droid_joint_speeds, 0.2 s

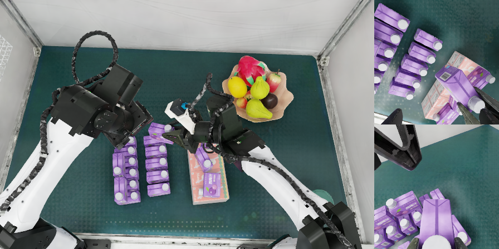R joints 31 92 67 -9 -42 -12, 318 29 211, 18 89 -42, 94 -28 -20, 29. L joints -31 98 111 -85 3 -73, 303 106 261, 25 -20 -95, 62 -72 31, 72. Camera 40 -20 907, 39 0 -92, 3 -100 2

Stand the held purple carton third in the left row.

[0.32, -0.28, -0.37, 0.32, 0.92, -0.04, 0.73, 0.01, 0.18, 0.04, 0.06, 0.03, -0.13, 0.22]
